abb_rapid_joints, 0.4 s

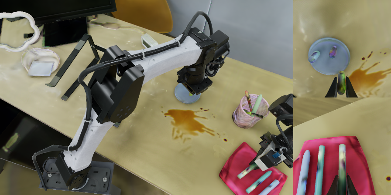R joints 50 86 39 -31 -42 -74, 76 -135 53, -41 54 -73, 79 62 1, 12. L joints -48 131 114 -66 2 2, 313 47 67, 6 -10 -99, -77 -64 2, 12. Camera -75 148 695, 48 8 -87, 9 -100 -4
T_ROB_R: MoveAbsJ [49.9,86.4,38.9,-31.2,-41.5,-73.8], vmax, fine, tool0;
T_ROB_R: g_MoveTo 11.6;
T_ROB_L: MoveAbsJ [-48.0,131.2,113.6,-66.4,2.1,2.1], vmax, fine, tool0;
T_ROB_L: g_MoveTo 12.3;

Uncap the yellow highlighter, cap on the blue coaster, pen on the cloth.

T_ROB_R: MoveAbsJ [51.0,87.0,36.2,-29.2,-41.7,-72.9], vmax, fine, tool0;
T_ROB_R: g_MoveTo 0.0;
T_ROB_L: MoveAbsJ [-48.1,134.0,112.7,-63.7,1.0,2.1], vmax, fine, tool0;
T_ROB_L: g_MoveTo 0.0;
